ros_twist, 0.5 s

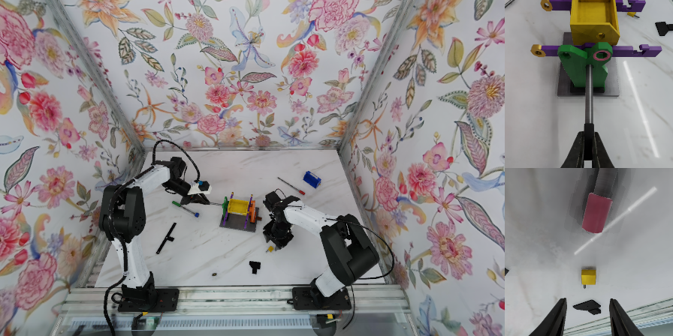R 185 -145 50, -18 19 -97, -71 -70 -1, 42. L 351 140 102, -13 -69 -71, -98 18 1, 9. Camera -120 -61 901, 64 0 -77, -1 -100 0

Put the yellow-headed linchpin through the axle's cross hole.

right_twist: {linear: {x: 0.000, y: 0.000, z: 0.000}, angular: {x: 0.00, y: 0.00, z: 0.00}}
right_gripper: {position: 0.043}
left_twist: {linear: {x: -0.003, y: -0.021, z: 0.000}, angular: {x: 0.00, y: 0.00, z: 0.00}}
left_gripper: {position: 0.000}
